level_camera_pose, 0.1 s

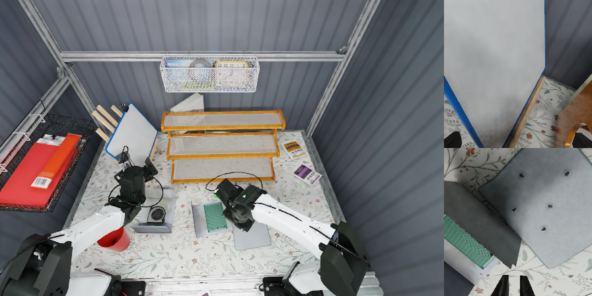R 67 766 290, -3 98 19, 80 13 -58, 10. L -329 689 477, -31 28 91, 90 -21 38, 92. Camera 880, 1 77 64, 100 -1 0
R517692322497598519580513442010 L418672369469528591590479538092

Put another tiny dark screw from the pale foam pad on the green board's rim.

R518694320489599506549510413013
